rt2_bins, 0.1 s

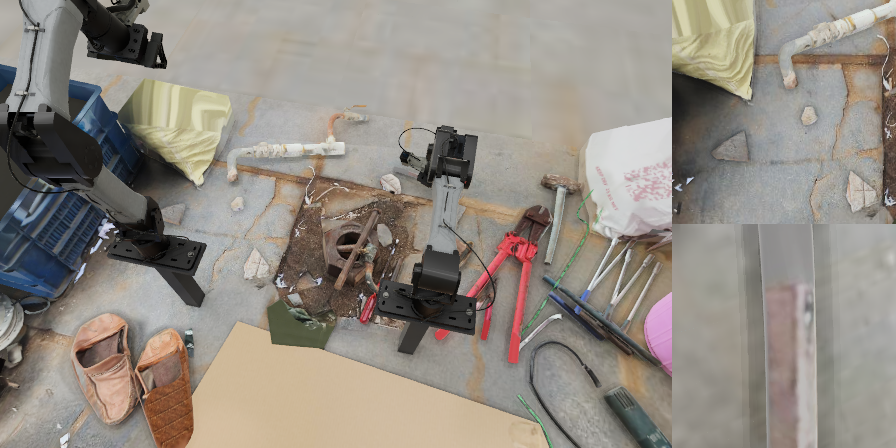R 556 -301 38, 31 10 -95, 91 -31 27, 18. L 280 355 617, 46 1 -89, -1 -100 -2, 92. Camera -349 -194 1192, 50 11 -86, 22 -98 0

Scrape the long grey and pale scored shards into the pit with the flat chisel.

0 127 127 127 127 129 126 255 128 128 128 128 128 128 0
